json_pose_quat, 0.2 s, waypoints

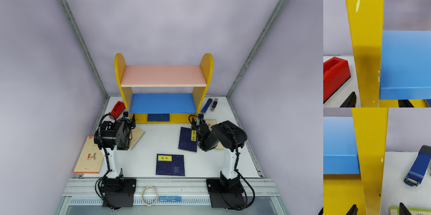R 436 -206 86, 99 0 -17, 1 -100 3, 49. L 441 290 121, 100 -2 -5, -2 -100 0, 49. Camera -126 65 894, 64 -1 -77, 0 -100 1
{"right": {"position": [0.436, -0.206, 0.086], "rotation": [0.009, 0.764, 0.014, 0.645], "gripper": 0.049}, "left": {"position": [0.441, 0.290, 0.121], "rotation": [0.008, 0.724, -0.009, 0.690], "gripper": 0.049}}

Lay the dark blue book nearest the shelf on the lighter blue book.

{"right": {"position": [0.412, -0.203, 0.083], "rotation": [0.005, 0.787, 0.002, 0.617], "gripper": 0.050}, "left": {"position": [0.410, 0.295, 0.084], "rotation": [0.002, 0.786, 0.003, 0.619], "gripper": 0.050}}
